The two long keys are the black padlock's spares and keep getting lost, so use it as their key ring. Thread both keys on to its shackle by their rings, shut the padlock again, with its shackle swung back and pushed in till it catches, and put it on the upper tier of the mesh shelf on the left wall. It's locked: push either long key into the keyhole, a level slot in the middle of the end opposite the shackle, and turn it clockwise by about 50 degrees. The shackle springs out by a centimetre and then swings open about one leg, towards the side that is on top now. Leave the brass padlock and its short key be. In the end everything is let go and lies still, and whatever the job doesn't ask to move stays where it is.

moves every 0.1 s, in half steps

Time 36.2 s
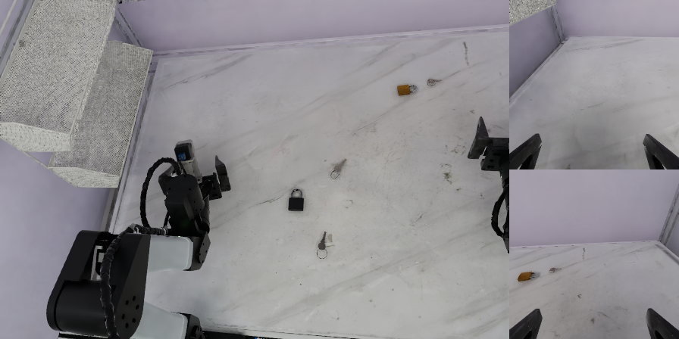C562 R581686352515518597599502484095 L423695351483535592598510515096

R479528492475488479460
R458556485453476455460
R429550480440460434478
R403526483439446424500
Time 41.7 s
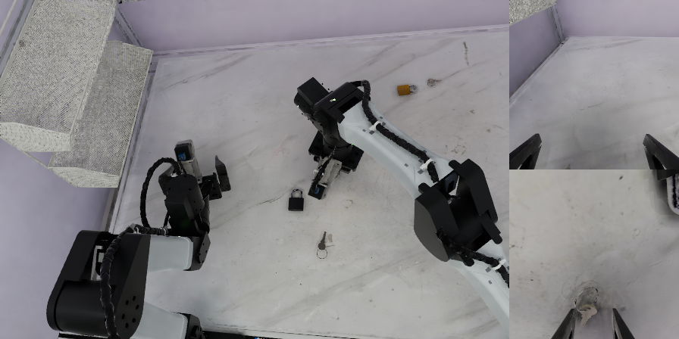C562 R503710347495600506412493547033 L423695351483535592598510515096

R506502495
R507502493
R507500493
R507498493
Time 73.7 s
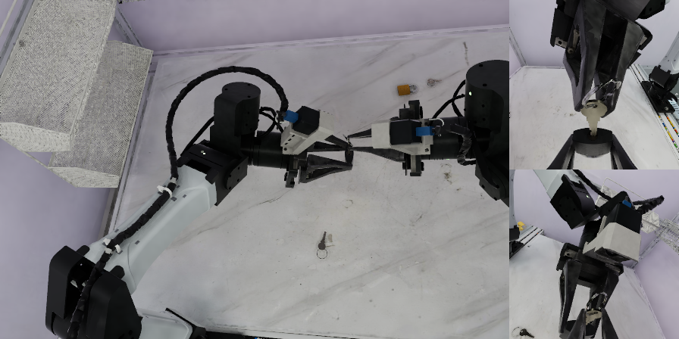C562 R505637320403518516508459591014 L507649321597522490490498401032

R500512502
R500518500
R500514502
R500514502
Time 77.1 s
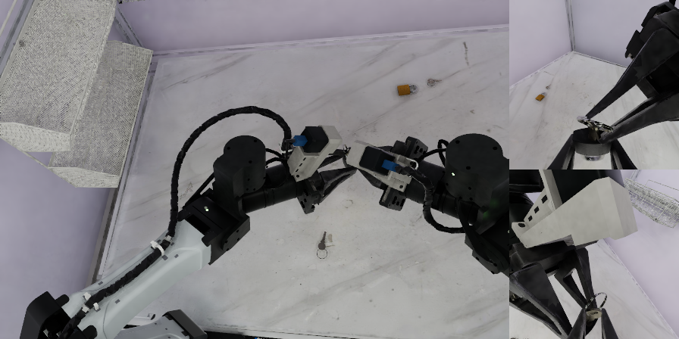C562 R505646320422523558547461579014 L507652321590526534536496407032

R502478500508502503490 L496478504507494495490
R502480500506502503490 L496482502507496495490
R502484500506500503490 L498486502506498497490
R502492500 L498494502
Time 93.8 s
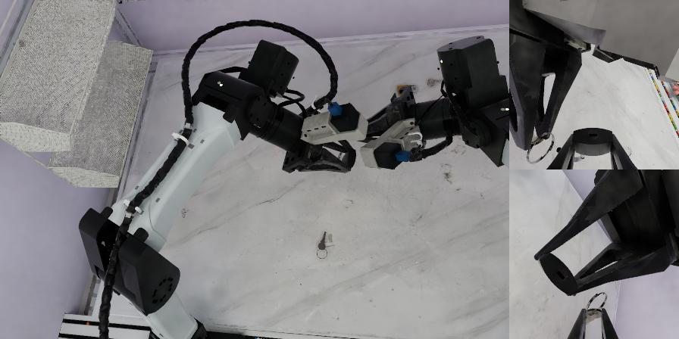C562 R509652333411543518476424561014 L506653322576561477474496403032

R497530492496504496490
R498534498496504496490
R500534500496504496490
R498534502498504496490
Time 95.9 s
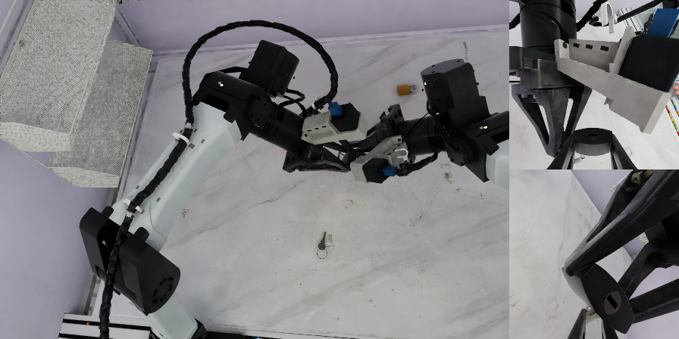C562 R506662331412545517475427564014 L506653322576561478474497403032

R504494504
R504494504
R504494504
R502494504
R502494504
R502494502
R500494502
R500494500
R500494500
R500494502502500500515
R500494500502500500515
R500494500502500500512
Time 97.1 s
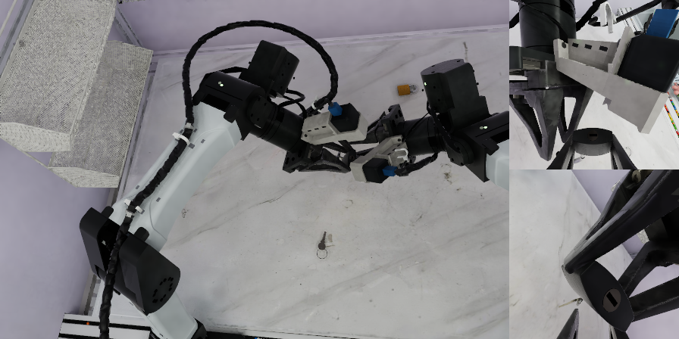C562 R506663331412545517475427564027 L506653322576561477474496403032

R500494502
R500494502
R500494500
R500494502
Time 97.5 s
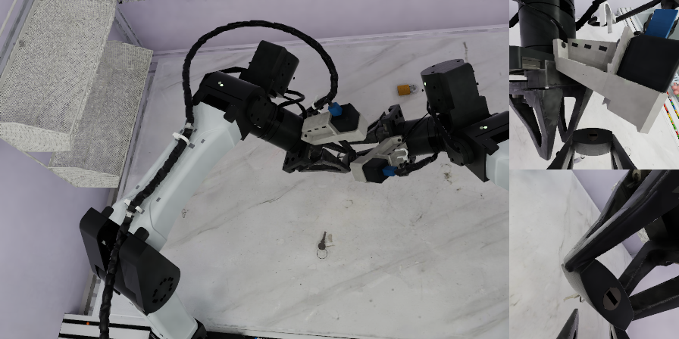C562 R506663331413545517475427564027 L506653321576561477474496403032

R498494502
R498494502
R500496500
hold
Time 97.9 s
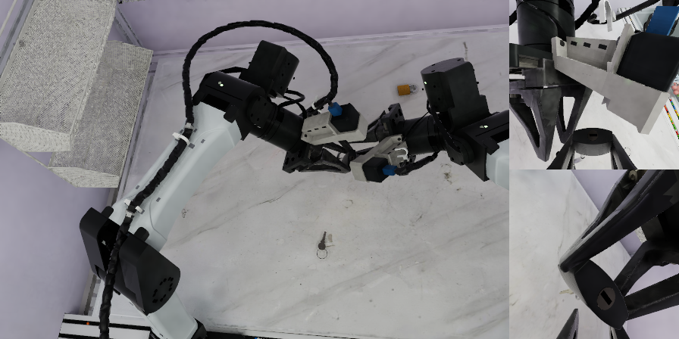C562 R506662332412545517475427564027 L506653321576561477474496403032

hold
hold
hold
hold
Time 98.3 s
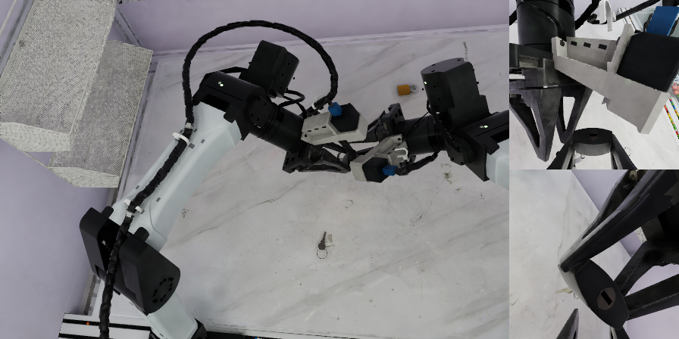C562 R506662332412545517475427564027 L506653321576561477474496403032

hold
hold
hold
hold
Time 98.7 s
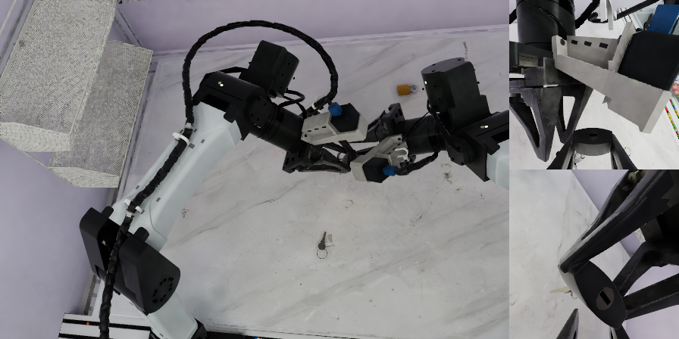C562 R506662332412545518475427563027 L506653321576561477474496403032

R509498495500496500500
R517496490500494500500
R540498493500494502500 L500500498
R556498498500494504500 L500500498498500502490
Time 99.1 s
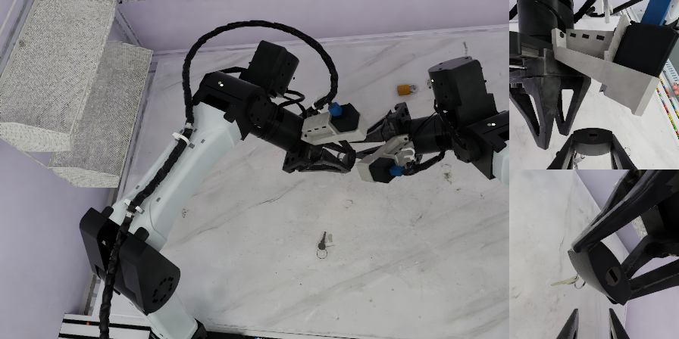C562 R510662332413546518474426562027 L506653321576561477474496403032

R570528492484504502527 L454488499498486502490
R574560481466512500527 L408474502498474502490
R544568465431526496515 L369464503498464502490
R515564456402536491500 L355456502498460502490
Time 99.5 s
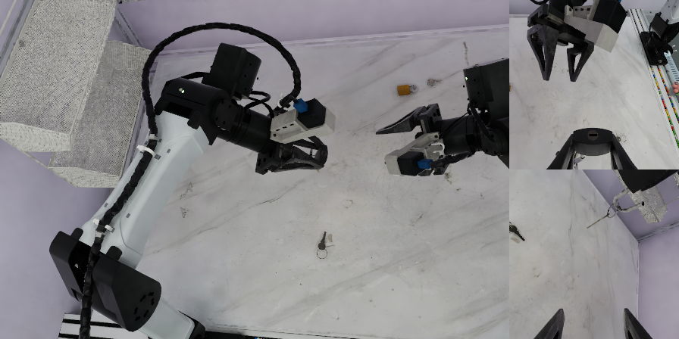C562 R521668332416550520480437575054 L492648323579561489488498401032

R485552453390548486500 L363464498496462502490
R469548453385554481500 L368476493490464503490
R462552452385564477500 L371482501490462503490
R467558453386570471500 L372480507492462501490
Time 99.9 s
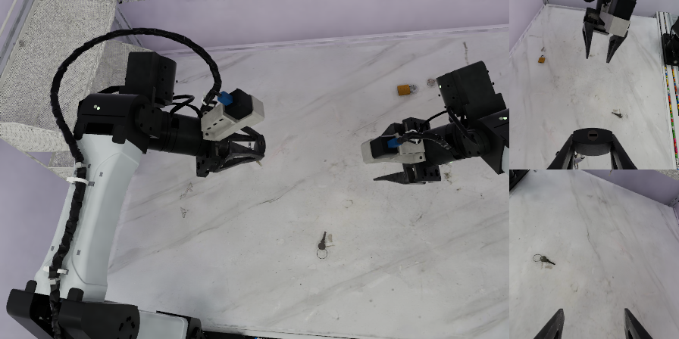C562 R516669324424563511497479598054 L469640326578562510512500401032

R471566455387578467500 L418488501494476499490
R471566457393582462500 L463494496496490496490
R473566457399590457500 L501496490
R471564457406594454500 L507496491
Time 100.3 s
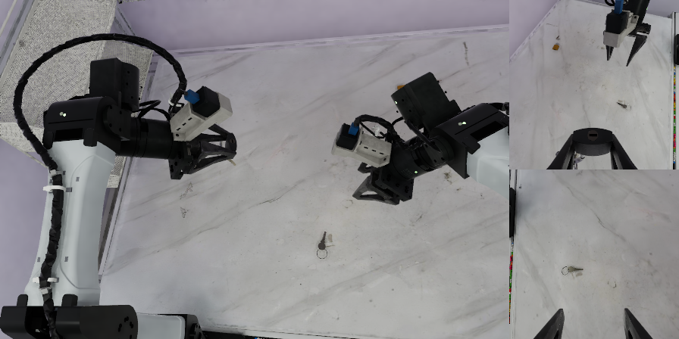C562 R508674317438578503532522592054 L460640327576562516521499402032

R473562455414598451500 L507496493
R473562457421602447500 L505496493
R475560457431606443500 L505496493
R475560457441610442500 L505496493
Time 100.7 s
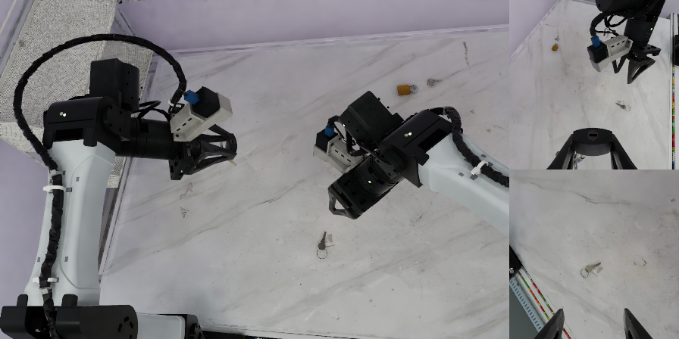C562 R500678311457590498573536558054 L461639327577562515521498402032

R475560459453612443500 L506498495
R476560465463612444500 L504498498
R465562474477596454500
R456566481488580465500
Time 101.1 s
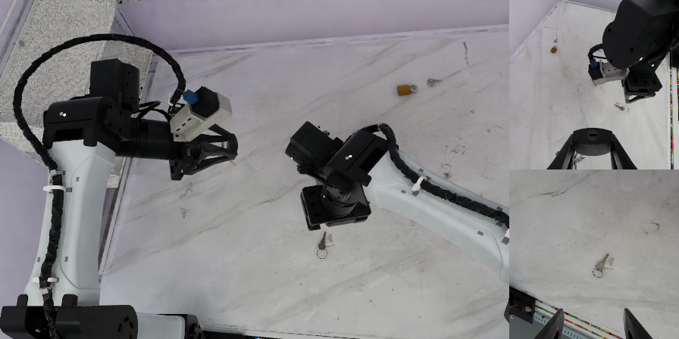C562 R491684305476597499596524513054 L461639326578561515520498402032

R468588484493552477500
R480604486494528485500
R503608490494514487500
R519608488492508483500
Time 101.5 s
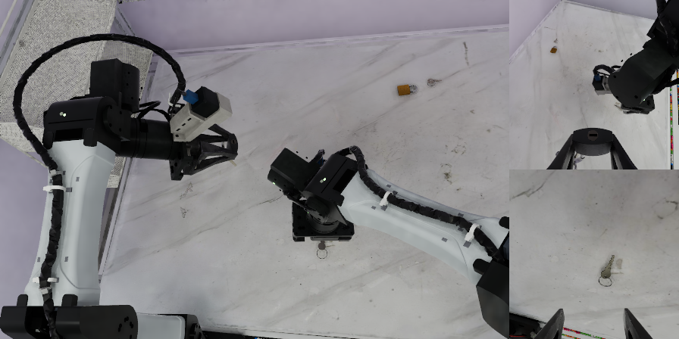C562 R487694303482598500598518499054 L461639326578561515520498402032

R515582490492504485500
R509556493495502489500
R507540495497502492500
R509536493497502490500
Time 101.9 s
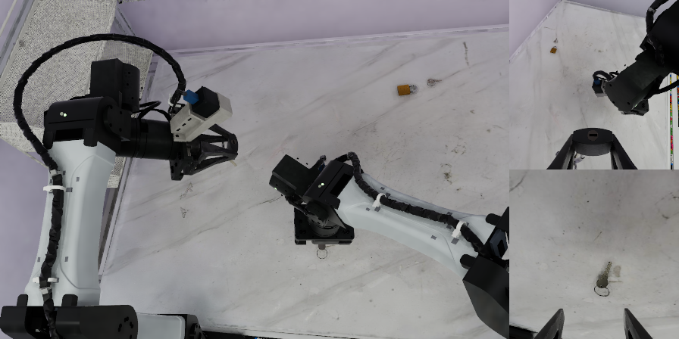C562 R487698303483599499599517498054 L461639326578561515520498402032

R511536491495500491500
R511534491495500491500
R511532491495500491500
R509526491495500493500
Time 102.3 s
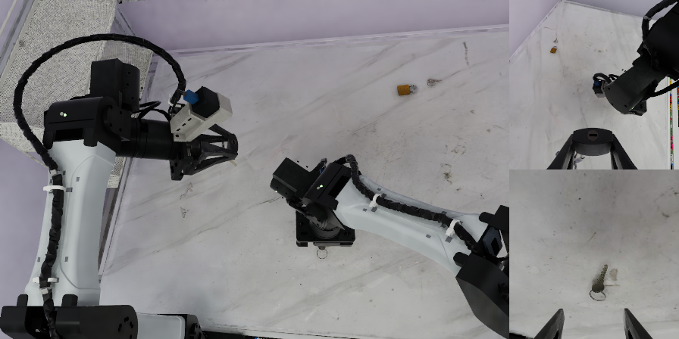C562 R488702302486599498599514497054 L461639326578561515520498402032

R506514495
hold
hold
hold
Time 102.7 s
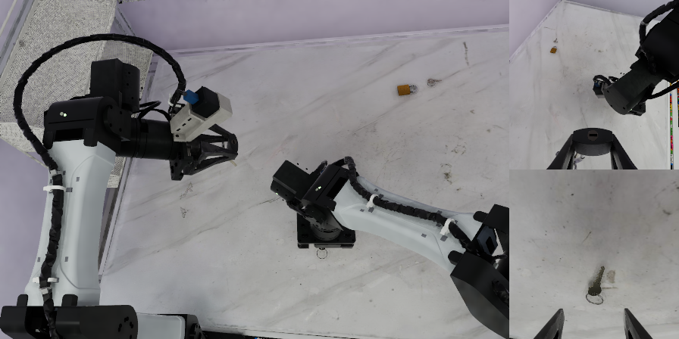C562 R489703302487599497599513497054 L461639326578561515520498402032

R496510500502502500479
R492518501502504502479
R490524503502506504488
R492526503
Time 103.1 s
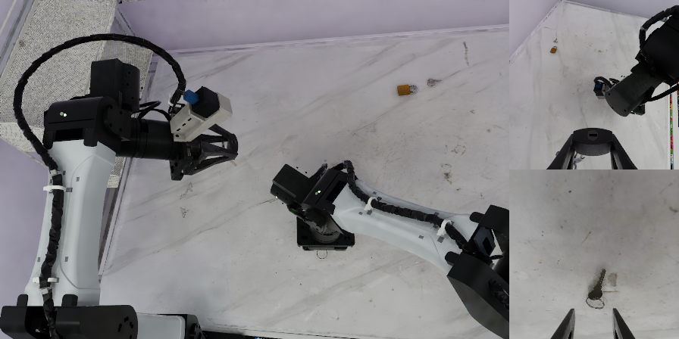C562 R488705302487599498599513496034 L461639326578561515520498402032

R494524505
R496520504502502502500
R496514504
R498514502500500500500
